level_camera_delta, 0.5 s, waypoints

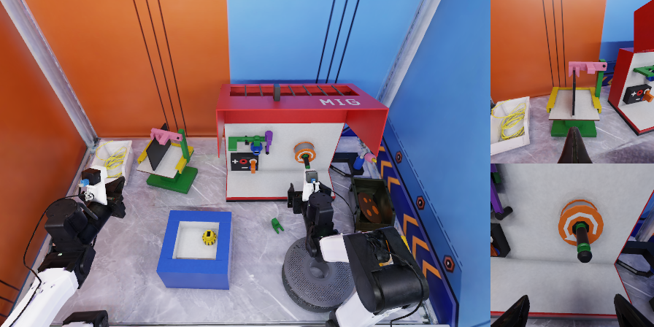R 196 740 540, 0 24 97, 100 -8 2, 84. L -329 616 463, 25 8 96, 97 1 -25, 0. Camera 873, 0 76 65, 100 0 0

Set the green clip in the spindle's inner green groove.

R474545480457493487499
